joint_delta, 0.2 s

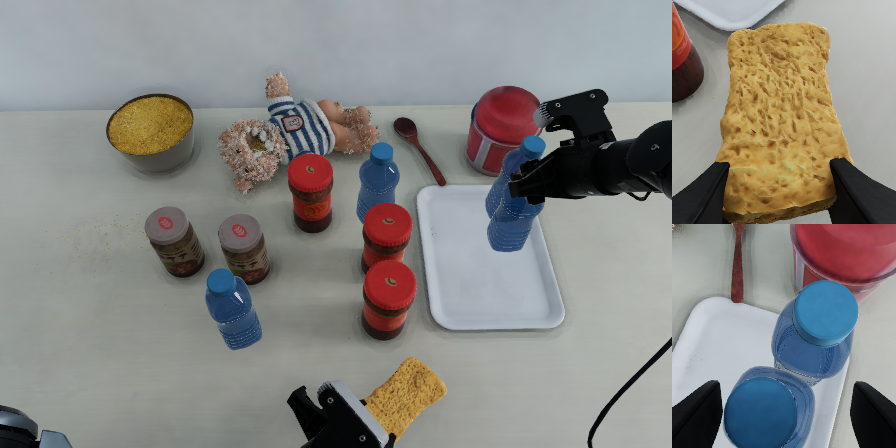R joints 0 100 -66 32 29 -43, 441 -261 169, 59 17 -79, 30 -95 2, 65. L joints -86 101 -24 -46 -41 17, 136 -26 76, 53 -62 -58, -76 -65 0, 44. Camera 12 24 702, 55 0 -84, -1 -100 0

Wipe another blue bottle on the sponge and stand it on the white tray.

R536435510396520506501 L500500500500500500456
